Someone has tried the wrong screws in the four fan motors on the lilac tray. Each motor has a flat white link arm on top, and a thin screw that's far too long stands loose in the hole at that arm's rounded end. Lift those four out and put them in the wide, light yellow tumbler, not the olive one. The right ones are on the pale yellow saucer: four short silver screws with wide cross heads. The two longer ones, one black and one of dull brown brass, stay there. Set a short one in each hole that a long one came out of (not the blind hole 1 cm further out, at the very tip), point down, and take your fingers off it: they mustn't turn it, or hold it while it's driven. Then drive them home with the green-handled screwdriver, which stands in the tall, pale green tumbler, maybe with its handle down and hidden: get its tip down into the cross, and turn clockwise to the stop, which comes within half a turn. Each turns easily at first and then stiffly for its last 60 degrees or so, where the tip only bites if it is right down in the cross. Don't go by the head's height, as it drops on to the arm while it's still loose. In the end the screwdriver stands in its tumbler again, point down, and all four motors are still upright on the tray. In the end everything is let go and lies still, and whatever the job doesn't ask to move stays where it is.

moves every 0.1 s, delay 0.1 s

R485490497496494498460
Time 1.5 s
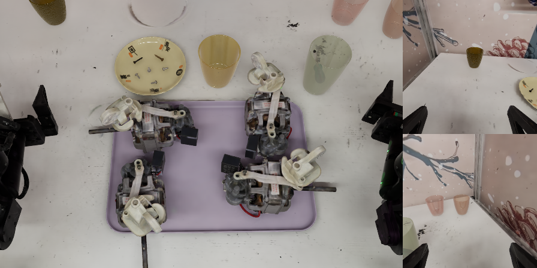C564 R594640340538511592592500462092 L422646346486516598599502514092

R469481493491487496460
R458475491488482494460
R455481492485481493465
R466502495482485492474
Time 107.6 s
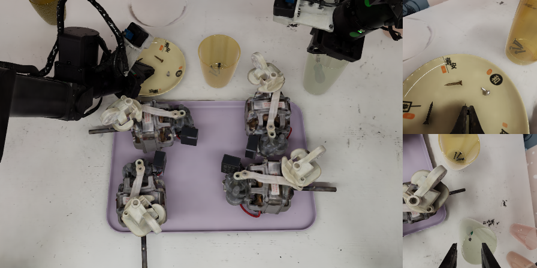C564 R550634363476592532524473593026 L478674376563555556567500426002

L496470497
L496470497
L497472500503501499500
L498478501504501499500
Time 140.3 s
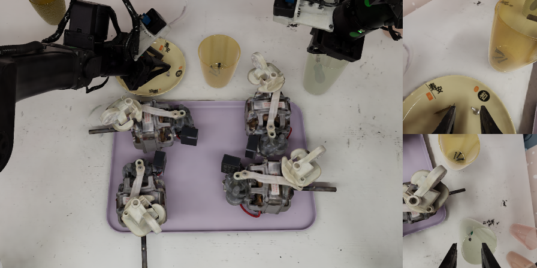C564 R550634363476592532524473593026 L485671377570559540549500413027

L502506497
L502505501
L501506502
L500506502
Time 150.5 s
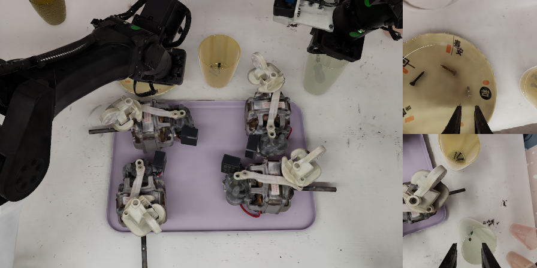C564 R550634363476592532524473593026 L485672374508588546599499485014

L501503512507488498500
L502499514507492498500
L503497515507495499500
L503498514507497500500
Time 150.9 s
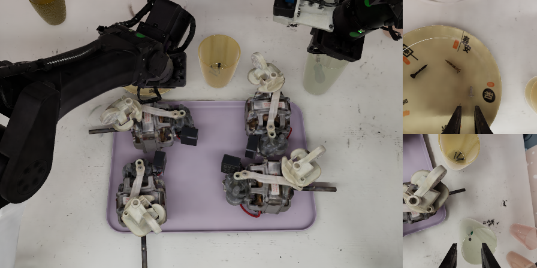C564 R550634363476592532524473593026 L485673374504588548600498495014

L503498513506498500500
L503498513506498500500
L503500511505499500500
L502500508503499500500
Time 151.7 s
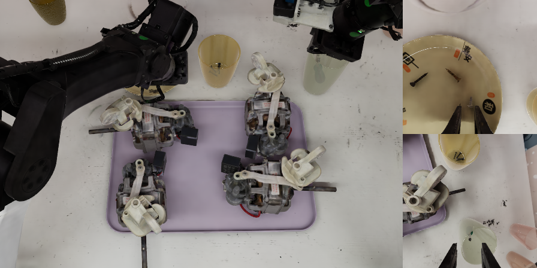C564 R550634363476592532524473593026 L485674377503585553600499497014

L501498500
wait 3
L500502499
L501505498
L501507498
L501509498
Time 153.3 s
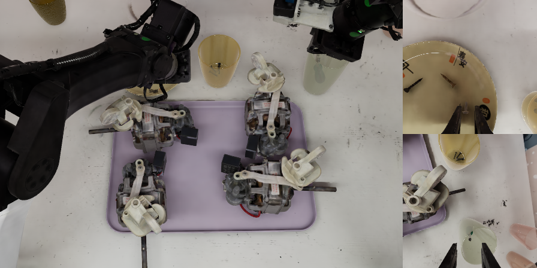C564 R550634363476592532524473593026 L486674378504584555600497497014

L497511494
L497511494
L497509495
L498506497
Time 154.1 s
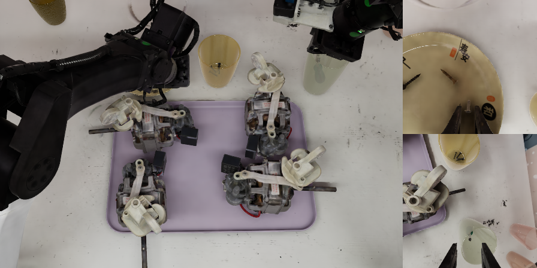C564 R550634363476592532524473593026 L486677377503585553600498497014

L500500499500500500495
L500500499500500500495
L500500499500500500495
L500500499500500500495
L500500499500500500495
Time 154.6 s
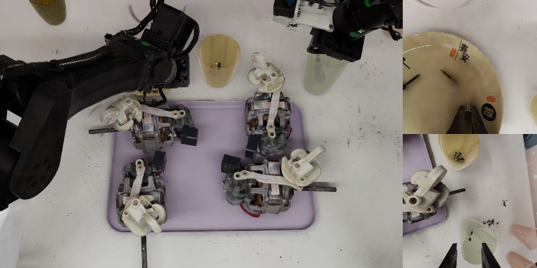C564 R550634363476592532524473593026 L486677377503584553600498497007

L500500499500500500495
L500500499499500500507
hold
hold
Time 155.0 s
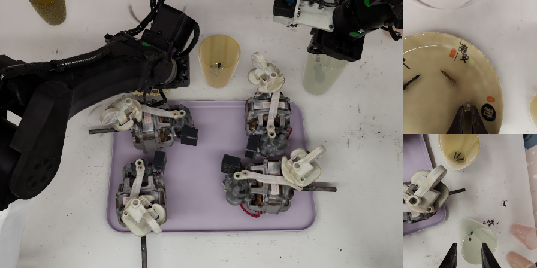C564 R550634363476592532524473593026 L486677377503584554600498497007

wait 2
L499490498
L499480499499501501500
L499472496499504504500
L499464495499508506500
L501456495502513510500
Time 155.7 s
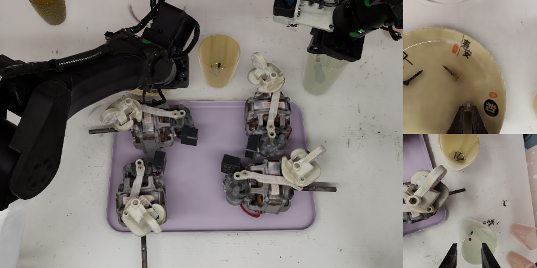C564 R550634363476592532524473593026 L485677375501586550600501497008

L503449496504518512500
L504447498506522514500
L504448499507523515500
L502451499507524516500
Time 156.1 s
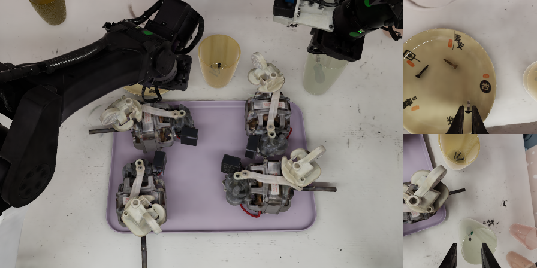C564 R550634363476592532524473593026 L486670371499588547597512480008

L502455498507524517500
L502456498506524517500
L503456498507524516500
L503456498507524516500
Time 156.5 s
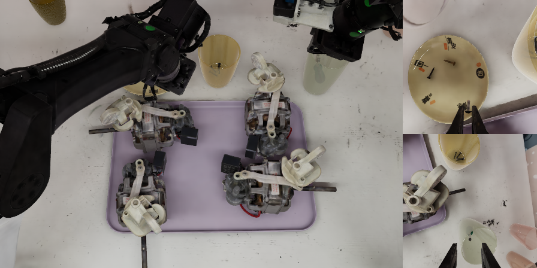C564 R550634363476592532524473593026 L487665368496588548587527459008

L502457498507523516500
L502459498506523516500
L502461497506523516500
L502462497506523516500
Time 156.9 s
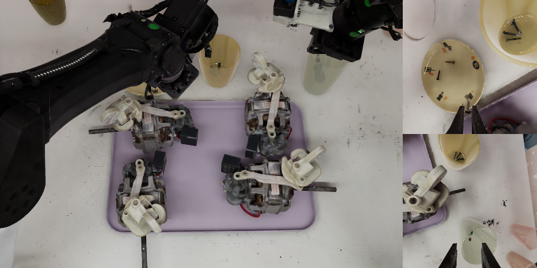C564 R550634363476592532524473593026 L488660364493587549570539440008

L502461497506524516500
L502463497506524516500
L501465496505523516500
L501467496504523517500
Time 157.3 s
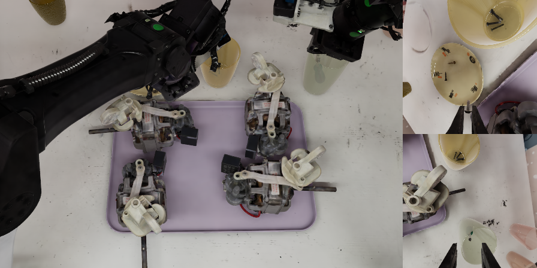C564 R550634363476592532524473593026 L489656361491586551547548426008

L501469494504523517500
L501469494504523517500
L501468494504523516500
L500468494504523517500
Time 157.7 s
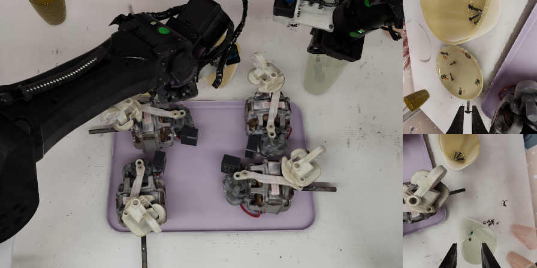C564 R550634363476592532524473593026 L490653358488585552521553418008

L499471493503523517500
L499474492502522518500
L499475491502522518500
L499476491502522518500
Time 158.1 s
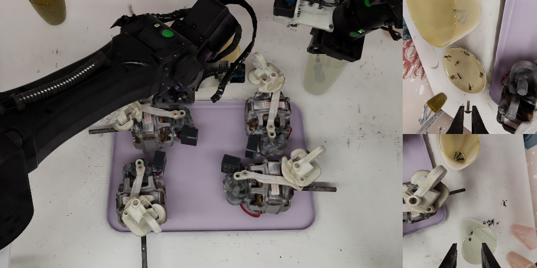C564 R550634363476592532524473593026 L490650355486583554493554416008

L499475491502522518500
L498475492502522518500
L498476492502522518500
L498478491501522518500
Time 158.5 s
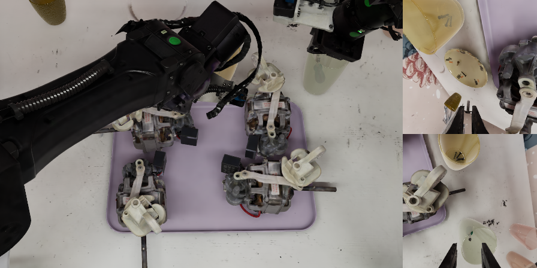C564 R550634363476592532524473593026 L491648351483581556466548419008

L498479491501522518500
L499480491501522518500
L499481491501521518500
L499481491501521518500
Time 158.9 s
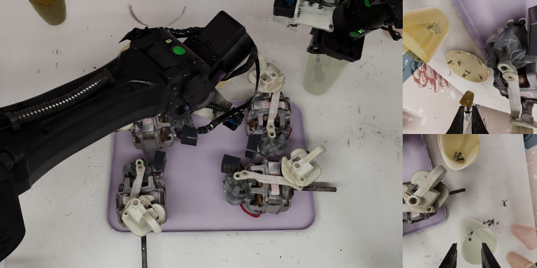C564 R550634363476592532524473593026 L491647347481580557442538428008

L499482491501521518500
L498484491501521519500
L499485491501521519500
L499486492501521518500
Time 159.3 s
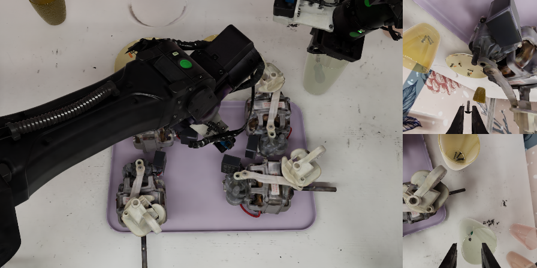C564 R550634363476592532524473593026 L491647344479578559422523442008

L500487494501519516500
L500486497502515512500
L501486499503512509500
L501487498503511508500
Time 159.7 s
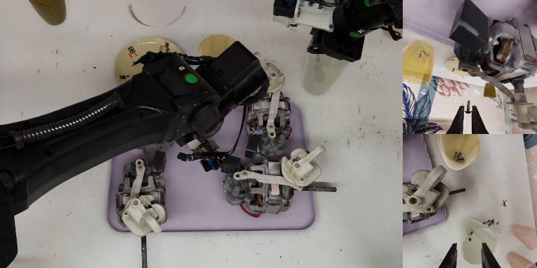C564 R550634363476592532524473593026 L491648340476576561411507456008

L501488496503510507500
L501487497503509505500
L500485500503506503500
L500484502504503500500
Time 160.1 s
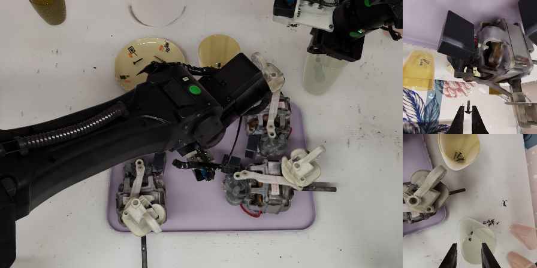C564 R550634363476592532524473593026 L491649338476575561407499464008

L500483503504502499500
L500483503504501499500
L500484503504501498500
L500484503504501498500
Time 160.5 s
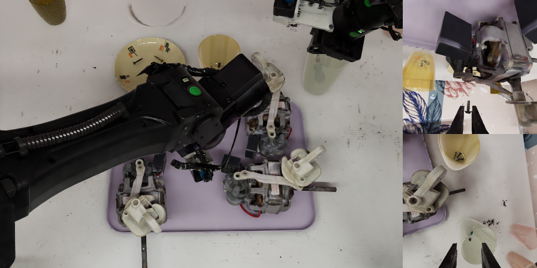C564 R550634363476592532524473593026 L491649338476575562406498466008

L500485503504501498500
L500490502503500499500
L500496501
hold
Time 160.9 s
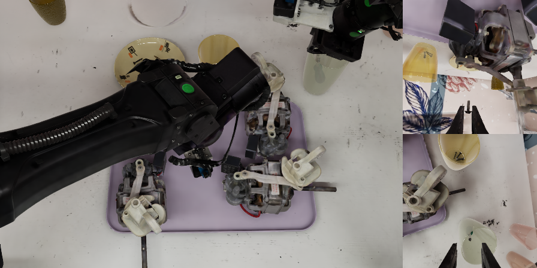C564 R550634363476592532524473593026 L491645339477573565406501467008

L501502500
L501503500
L502509498
L503514496
L502515496
L502518496
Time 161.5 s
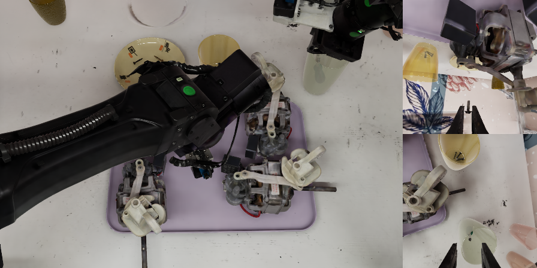C564 R550634363476592532524473593026 L491645339478572565406500467008

L502518498
L502517498
L501518499500499499500
L501519499
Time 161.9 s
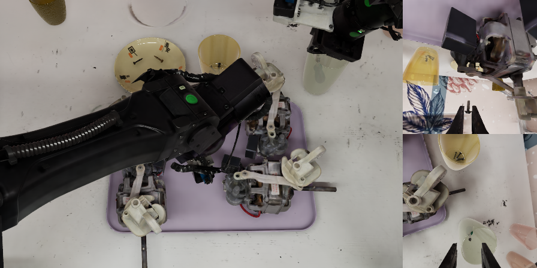C564 R550634363476592532524473593026 L492647338478572566405501468008

L500518499
L500516499
L500517499499499501500
L499516499
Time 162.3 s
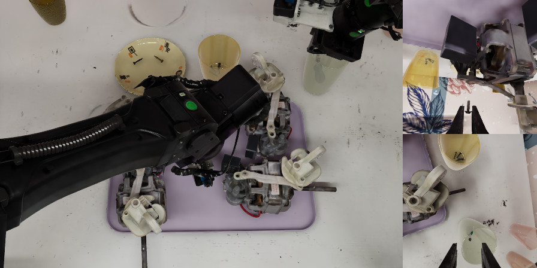C564 R550634363476592532524473593026 L492650338479572566405502468008

L499514499
L499513499
L499513499
L499512499
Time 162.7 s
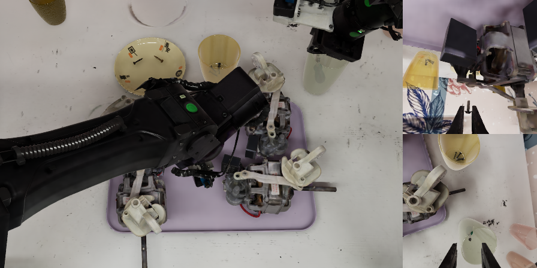C564 R550634363476592532524473593026 L492651338479572566405502468008

L499513499
L499511499
L499507499
L500502499
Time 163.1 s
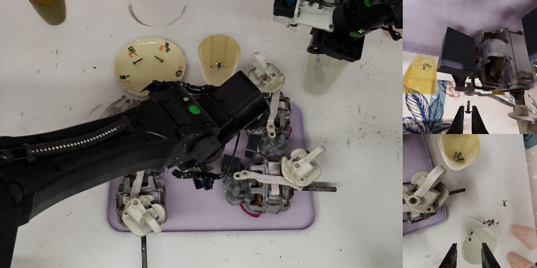C564 R550634363476592532524473593026 L491654337477572565406500467008

hold
hold
hold
hold
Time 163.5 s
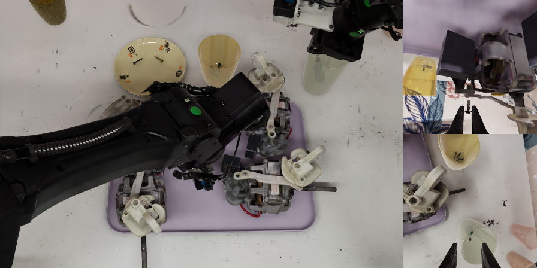C564 R550634363476592532524473593026 L492654337477573565406500467008

L499500500
hold
L499501499
L499501500
L500502500
L500502501
L500503500
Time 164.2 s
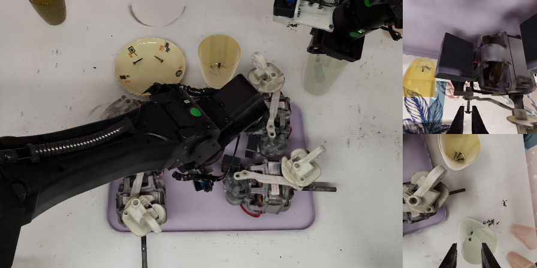C564 R550634363476592532524473593026 L491655337477573565406500467008

L500504500
L500503500
L500502500
hold
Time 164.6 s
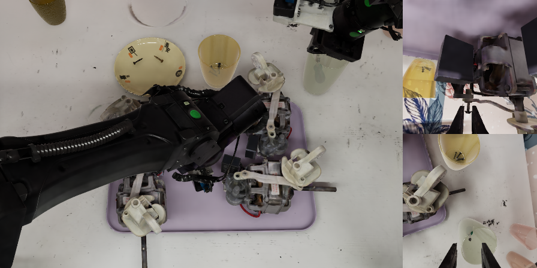C564 R550634363476592532524473593026 L491655337477572565406500467008

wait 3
L500502500
L500503500
L500503500
L500502500
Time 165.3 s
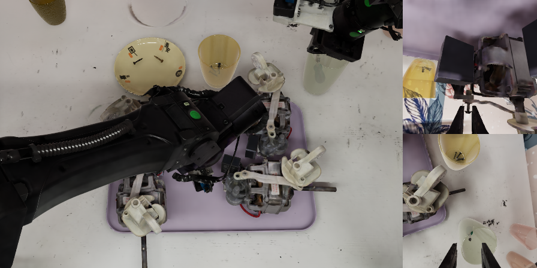C564 R550634363476592532524473593026 L491656337477572565406501467008

L500502500
hold
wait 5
R501506502 L500500499499500500514
R503512504 L499500499499500500509
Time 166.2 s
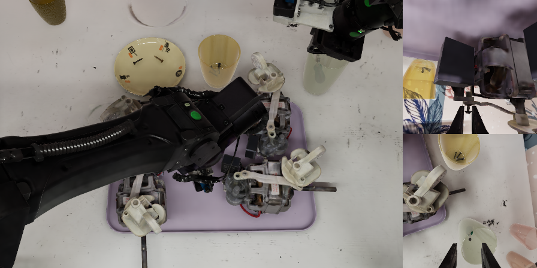C564 R550634363476592532524473593026 L491656337477572565406500467010

R505518506
R505522508501499500500
R505522509
R506522510
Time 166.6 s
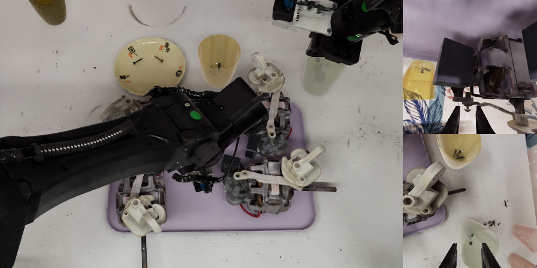C564 R550637364476591533524473593026 L491656337477572565406500467017

R505517509
R504516507
R503515505
R503516503
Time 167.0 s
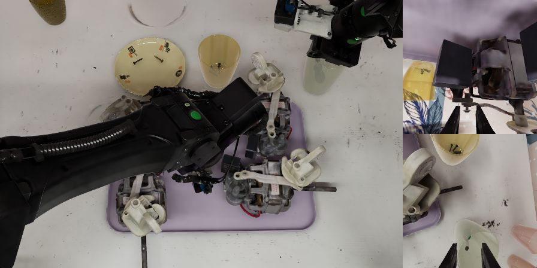C564 R552640366476591534524472593026 L491656337477573565406500467017

R504517502
R504517502
R504517502498500501500
R503515501
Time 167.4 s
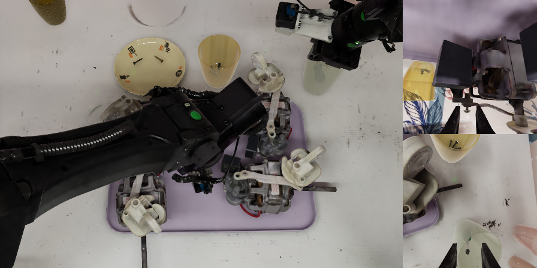C564 R553643366476591534524471593026 L491656337477573565406500467017

R502513501
R501511500
R501509501
R501509500
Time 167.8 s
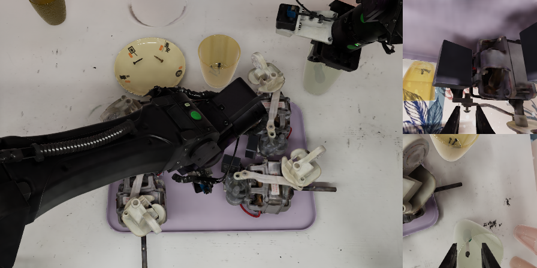C564 R553644366476591534524472593026 L491656337477573565406500467017

R501509500
R501509500
R500506500
R500502500
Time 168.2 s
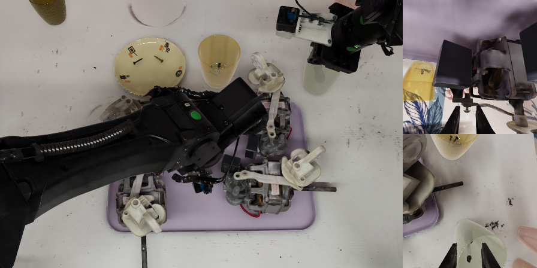C564 R553646366476591532524473593026 L491656337477573565406500467017

hold
hold
hold
R500499500500500500474
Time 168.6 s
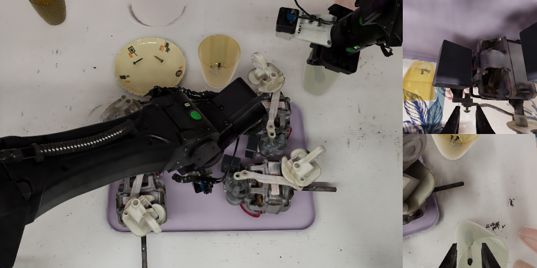C564 R553647366475591532524473593026 L491656337477573565406500467017

R500499500500500500474
R500499500500500500491
hold
hold
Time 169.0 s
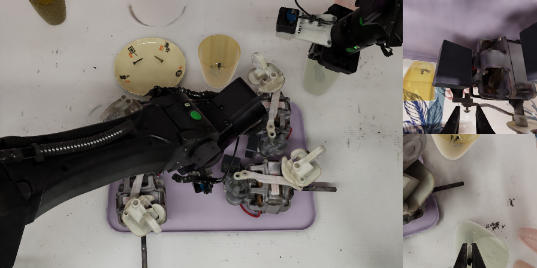C564 R553646366475591532524473593005 L491656337477573565406500467017

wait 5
R502493500499500503497 L501492501
R505486501498501506497 L501485501
R507479501495502513497 L500478499499500499500
R508475501494502519497 L499474497497500498500
R509475499492503524497 L500476494491499495516
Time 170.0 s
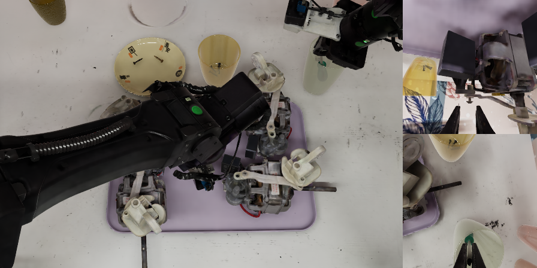C564 R556643367470590531527477593005 L492653337477573564406500467017

R509477497490503526497 L502479491486499491516
R507474497491505524497 L503484492482498487509
R505471497493508521497 L502490492479497484500
R501463495496511516497 L503491493478496483500
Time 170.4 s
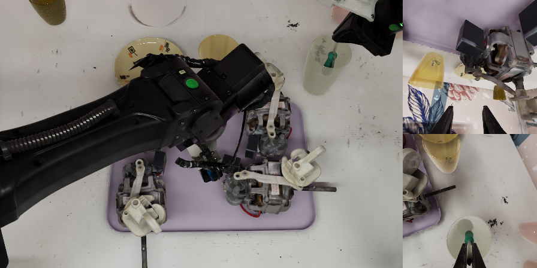C564 R563636369453584528537490592005 L494645336485581556406506466032

R500457496498514511497 L506492493477496482500
R498448495500516508497 L508494493477496481500
R498438494503518506497 L508500493475496482500
R495432491505517504497 L509506492474496483500
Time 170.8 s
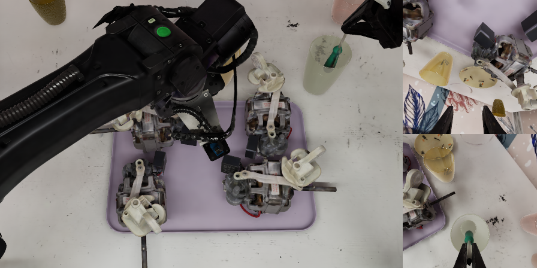C564 R564629369449580531549498587005 L496637338500591542411520459032

R494432490505517502497 L510506492474496483500
R487439489504514500497 L511504491475496482500
R482447488502513500497 L511501492475496481500
R477453486502512500497 L512499493475496480500
